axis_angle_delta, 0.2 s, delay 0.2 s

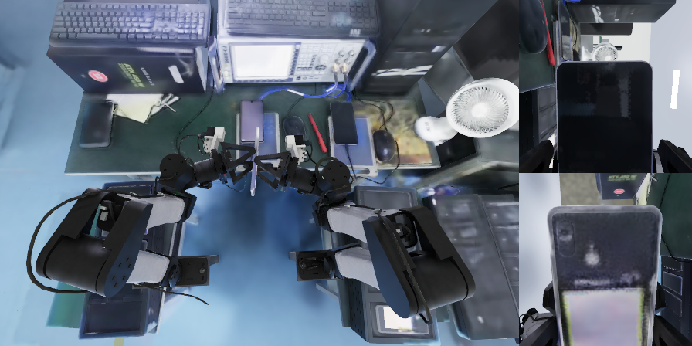R 255 -25 435, 36 93 -1, -2 0 -100, 80. L 276 -2 436, 28 -96 0, 0 0 100, 91. Camera 58 -6 997, 30 -3 -95, -4 -100 2

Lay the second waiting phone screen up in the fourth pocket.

right position: 0.0 0.0 -0.1; gripper: 6.8
left position: 0.2 -0.6 -0.3; rotation: 0.00 0.35 0.94 1.4; gripper: 9.2
